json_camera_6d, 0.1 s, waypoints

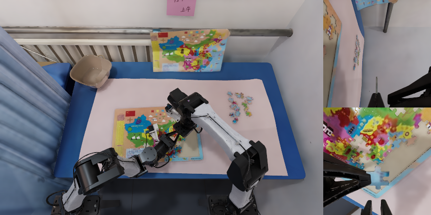R 105 105 808, 3 48 88, 73 -61 30, 13. L 76 115 836, 71 -64 30, -3 -45 -89, 1. Camera 904, -2 -45 -89
{"right": {"position": [0.105, 0.105, 0.808], "rotation": [-0.678, -0.637, 0.366, 0.734, -0.607, 0.304], "gripper": 0.013}, "left": {"position": [0.076, 0.115, 0.836], "rotation": [-0.702, -0.628, 0.337, -0.026, -0.450, -0.893], "gripper": 0.001}}

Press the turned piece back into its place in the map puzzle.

{"right": {"position": [0.103, 0.105, 0.814], "rotation": [-0.679, -0.646, 0.348, 0.734, -0.610, 0.299], "gripper": 0.012}, "left": {"position": [0.077, 0.116, 0.837], "rotation": [-0.702, -0.626, 0.340, -0.029, -0.452, -0.892], "gripper": 0.000}}
